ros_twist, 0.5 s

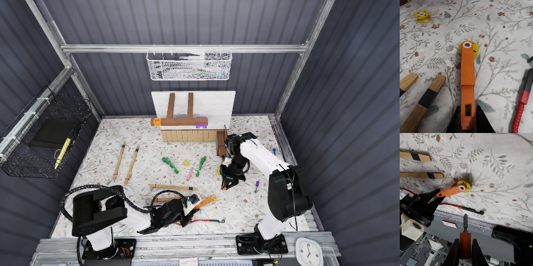R 200 -167 128, -34 34 -88, -11 -94 -32, 13. L 151 -40 14, 40 -71 -58, -88 -48 -1, 15. Camera -131 -53 891, 64 -2 -77, -2 -100 0

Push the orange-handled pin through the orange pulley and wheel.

right_twist: {linear: {x: 0.021, y: 0.075, z: -0.031}, angular: {x: -0.26, y: 0.52, z: -0.48}}
right_gripper: {position: 0.000}
left_twist: {linear: {x: 0.000, y: 0.000, z: 0.000}, angular: {x: 0.00, y: 0.00, z: 0.00}}
left_gripper: {position: 0.001}
